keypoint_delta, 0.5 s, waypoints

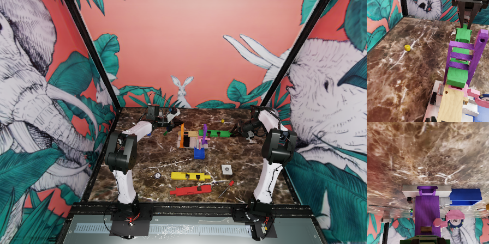R 314 759 541, -65 76 3, -5 0 -100, 16. L -5 691 572, 93 30 23, 24 0 -97, 0. Camera 874, 1 77 64, 100 -1 0

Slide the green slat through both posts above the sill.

R485501501500499496500499505 L498522496496513500494516499
